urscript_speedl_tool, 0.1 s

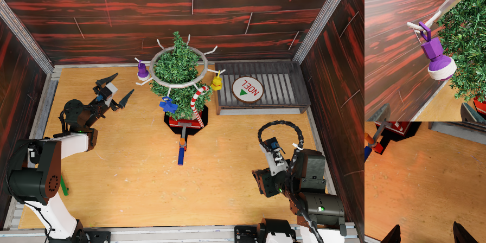R 229 711 203, -21 80 56, 94 1 35, 58. L -212 687 499, 67 -13 73, 70 43 -57, 71. Camera 924, -1 89 46, 100 2 0

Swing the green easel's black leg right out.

speedl(in_tool([-0.001, 0.005, -0.001, 0.00, 0.00, 0.00]), a=5) # right
rq_move(89) # right
speedl(in_tool([-0.017, -0.035, -0.190, 0.28, -0.68, -0.38]), a=5) # left
rq_move(55) # left
